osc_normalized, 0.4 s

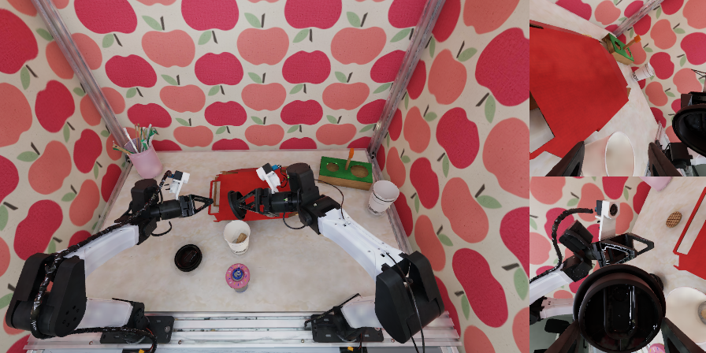R 266 -16 258, 12 95 -29, 38 -31 -87, 70. L 325 113 189, 40 -88 -27, -45 -44 78, 54. Camera -139 -82 861, 65 1 -76, -1 -100 -2

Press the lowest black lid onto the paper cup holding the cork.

[-0.032, 0.017, -0.016, -0.410, -0.191, 0.076, -0.38, 0.182, 0.259, -0.161, 0.399, 0.035, 0.182, -0.54]
